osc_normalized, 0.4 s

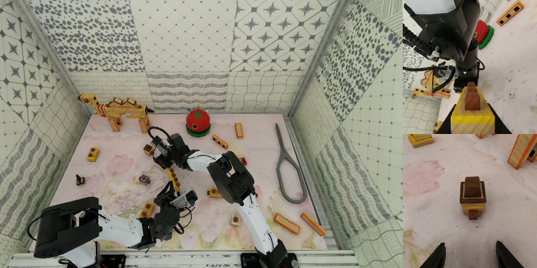R 442 131 29, 39 72 -57, 87 -49 -3, 58. L 249 42 116, 99 -7 -15, -16 -53 -83, 31. Camera -107 -68 869, 63 0 -77, -1 -100 0

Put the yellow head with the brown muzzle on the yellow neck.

[0.003, -0.002, 0.003, 0.005, 0.001, 0.002, -0.28, 0.000, 0.000, 0.000, 0.000, 0.000, 0.000, 1.00]
